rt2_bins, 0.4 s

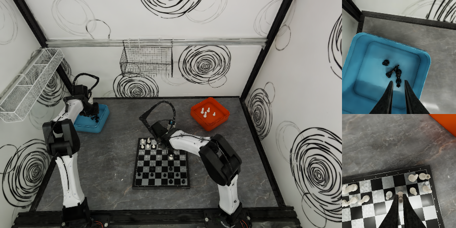R 353 -64 65, 50 -8 -86, -19 -98 -1, 8. L 573 395 77, 47 8 -88, 15 -99 -1, 23. Camera -135 -55 896, 64 -2 -77, -2 -100 0

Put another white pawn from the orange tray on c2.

0 128 128 128 128 128 128 243 128 129 128 128 128 128 190
